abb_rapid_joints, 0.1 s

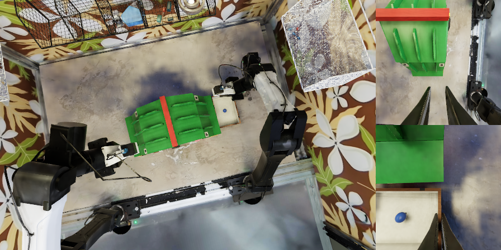R joints -9 130 96 -62 -35 -102, 416 -268 30, -1 57 -82, 100 2 0, 5. L joints -21 91 104 -92 23 64, 252 137 283, 3 -42 -90, -100 -6 -1, 27. Camera 248 -70 867, 8 -2 -100, -21 -98 0
T_ROB_R: MoveAbsJ [-9.1,130.0,96.3,-61.6,-34.8,-101.5], vmax, fine, tool0;
T_ROB_R: g_MoveTo 4.9;
T_ROB_L: MoveAbsJ [-21.0,90.8,104.5,-92.2,23.5,63.6], vmax, fine, tool0;
T_ROB_L: g_MoveTo 27.4;

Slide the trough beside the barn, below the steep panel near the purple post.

T_ROB_R: MoveAbsJ [-7.6,127.5,93.6,-61.7,-35.2,-102.1], vmax, fine, tool0;
T_ROB_R: g_MoveTo 0.0;
T_ROB_L: g_MoveTo 28.1;
